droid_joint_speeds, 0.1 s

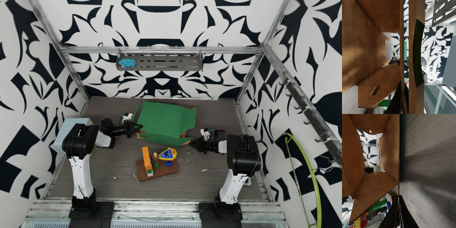R joints -5 108 40 9 -58 30, 345 -189 42, 34 82 -46, -9 -46 -88, 2. L joints -5 126 52 74 73 -90, 409 110 125, 22 -98 -1, 1 0 100, 2. Camera -114 -63 914, 62 0 -78, 1 -100 1

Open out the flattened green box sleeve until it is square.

[-0.01, 0.00, 0.02, -0.04, 0.00, -0.01, 1.00, 0.00, 0.00, 0.00, 0.00, 0.00, 0.00, 1.00]
